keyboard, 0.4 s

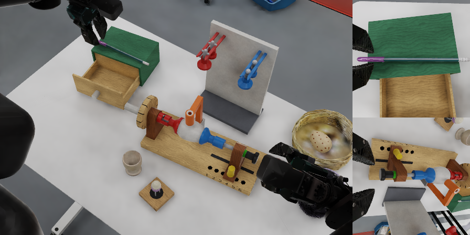R 211 826 472, -28 67 69, 39 -57 72, 43. L -232 866 917, 11 98 17, -50 20 -84, 18. Camera 967, 0 81 59, 100 0 0

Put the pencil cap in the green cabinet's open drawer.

L> d2 r1 x18
